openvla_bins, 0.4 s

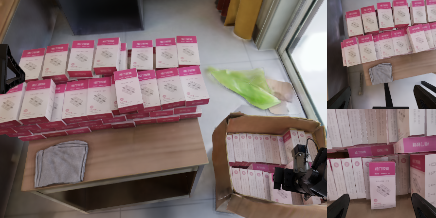R 426 241 780, 11 23 97, 98 14 -14, 92. L -280 -54 375, 4 4 100, 100 3 -5, 92. Camera 609, -3 -52 -86

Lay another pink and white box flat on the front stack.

129 136 139 129 129 128 255 128 128 128 128 128 128 255
